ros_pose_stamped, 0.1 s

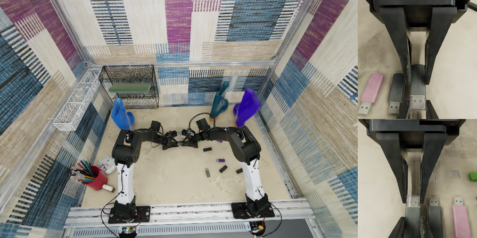R 385 21 31, -1 83 -56, 100 0 -2, 18. L 385 64 26, 0 -86 -52, -100 -1 2, 17. Camera -120 53 896, 64 -1 -77, -3 -100 -1
right_pose: {position: {x: 0.3851, y: 0.0206, z: 0.0306}, orientation: {x: -0.628, y: -0.621, z: -0.325, w: 0.340}}
right_gripper: {position: 0.0181}
left_pose: {position: {x: 0.3850, y: 0.0635, z: 0.0261}, orientation: {x: 0.620, y: -0.611, z: 0.344, w: 0.351}}
left_gripper: {position: 0.0169}

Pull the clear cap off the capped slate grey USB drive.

right_pose: {position: {x: 0.3851, y: 0.0204, z: 0.0280}, orientation: {x: -0.627, y: -0.621, z: -0.326, w: 0.339}}
right_gripper: {position: 0.0036}
left_pose: {position: {x: 0.3848, y: 0.0806, z: 0.0267}, orientation: {x: 0.619, y: -0.610, z: 0.344, w: 0.355}}
left_gripper: {position: 0.0078}
